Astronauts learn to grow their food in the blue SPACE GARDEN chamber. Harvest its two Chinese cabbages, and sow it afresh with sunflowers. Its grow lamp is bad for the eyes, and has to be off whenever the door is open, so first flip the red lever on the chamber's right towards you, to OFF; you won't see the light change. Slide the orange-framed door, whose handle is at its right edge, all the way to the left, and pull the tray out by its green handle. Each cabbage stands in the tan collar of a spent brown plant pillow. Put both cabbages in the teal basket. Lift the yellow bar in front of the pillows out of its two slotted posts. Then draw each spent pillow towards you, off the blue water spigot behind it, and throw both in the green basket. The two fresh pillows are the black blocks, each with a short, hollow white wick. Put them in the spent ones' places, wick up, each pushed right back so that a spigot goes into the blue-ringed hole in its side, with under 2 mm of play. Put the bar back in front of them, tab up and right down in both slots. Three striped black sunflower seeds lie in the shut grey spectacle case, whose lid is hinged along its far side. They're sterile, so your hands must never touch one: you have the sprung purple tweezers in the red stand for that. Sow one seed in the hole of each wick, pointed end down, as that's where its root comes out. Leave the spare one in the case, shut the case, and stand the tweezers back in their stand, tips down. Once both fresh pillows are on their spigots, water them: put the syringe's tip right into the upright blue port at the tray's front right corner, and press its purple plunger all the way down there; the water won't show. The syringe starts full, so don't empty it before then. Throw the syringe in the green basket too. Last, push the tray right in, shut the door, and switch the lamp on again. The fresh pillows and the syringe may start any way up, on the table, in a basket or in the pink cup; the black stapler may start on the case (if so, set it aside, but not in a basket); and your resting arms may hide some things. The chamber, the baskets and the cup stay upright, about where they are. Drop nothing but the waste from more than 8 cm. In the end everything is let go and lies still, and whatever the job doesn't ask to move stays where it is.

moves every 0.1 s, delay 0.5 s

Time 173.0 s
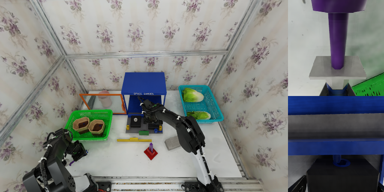C549 R504710367502597524600500495089 L394707312514598511434501575022

R500480469518501501500
R497486481518502502460
R496487494518503503460
R495485500517504504460
R496483502516504504460
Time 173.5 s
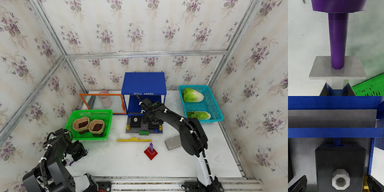C549 R504702361503597525600498497089 L394707312514598511434501575022

R497482502514503504460
R497482502512503504479
R498483501511503503500
R499484501511503503500
R499485499510502503500
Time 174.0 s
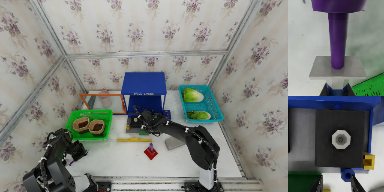C549 R504703349504593538600496499031 L394707312514598511434501575022

R499485501509502503500
R498484505508502503500
R498484507507503503500
R499484507506502503500
R500485506505502503500
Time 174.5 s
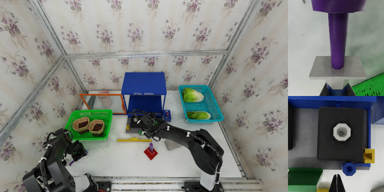C549 R503702346504589545600496498000 L394707312514598511434501575022

R500485505505502503500
R500487505504502502500
R501492503503501501500
R501497502
hold
